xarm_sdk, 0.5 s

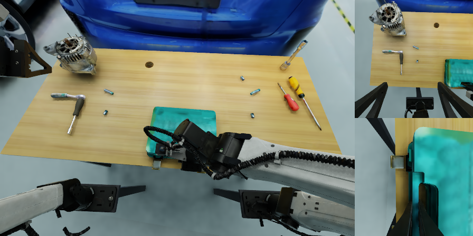R 144 -3 37, 9 43 -90, 100 -6 8, 11. L 281 354 309, 47 -1 -88, -1 -100 1, 94. Camera 56 -3 548, 42 3 -91, 3 -100 -1
right.set_servo_cartesian([144.5, -3.0, 37.1, 175.0, -25.8, 89.0])
right.set_gripper_position(100)
left.set_servo_cartesian([280.7, 354.3, 309.1, 179.5, -27.8, -0.4])
left.set_gripper_position(850)

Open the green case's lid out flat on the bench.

right.set_servo_cartesian([175.0, -16.8, 144.0, 183.5, -23.3, 86.7])
right.set_gripper_position(55)
left.set_servo_cartesian([280.6, 354.3, 309.1, 179.5, -27.9, -0.4])
